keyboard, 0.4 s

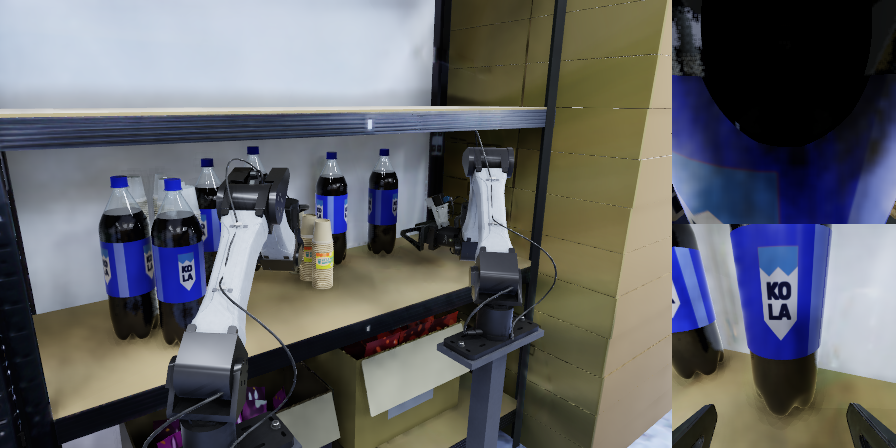R 216 355 1256, -81 -1 58, 58 2 81, 91. L -201 297 1109, -56 -6 83, 83 2 56, 76. Camera 437, 0 26 97, 100 0 0

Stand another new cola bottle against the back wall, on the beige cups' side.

L> a4 f42 w9 k3 q1 x20
